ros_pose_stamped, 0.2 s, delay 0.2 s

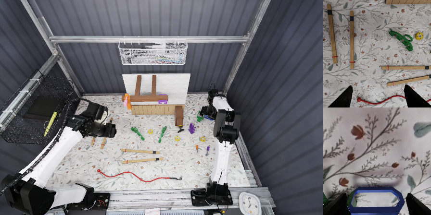R 486 -401 21, 15 -10 -98, -47 -88 2, 85. L 284 219 201, 41 -10 -91, -9 -99 7, 72. Camera -131 -53 891, 64 -2 -77, -2 -100 0
right_pose: {position: {x: 0.4858, y: -0.4005, z: 0.0212}, orientation: {x: 0.967, y: -0.240, z: 0.083, w: 0.029}}
right_gripper: {position: 0.0845}
left_pose: {position: {x: 0.2837, y: 0.2187, z: 0.2011}, orientation: {x: 0.976, y: -0.036, z: 0.210, w: 0.043}}
left_gripper: {position: 0.0722}

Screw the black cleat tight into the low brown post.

right_pose: {position: {x: 0.4647, y: -0.3887, z: 0.0755}, orientation: {x: 0.971, y: -0.221, z: 0.091, w: 0.028}}
right_gripper: {position: 0.0842}
left_pose: {position: {x: 0.2785, y: 0.1062, z: 0.1888}, orientation: {x: 0.914, y: 0.081, z: 0.376, w: 0.128}}
left_gripper: {position: 0.0716}
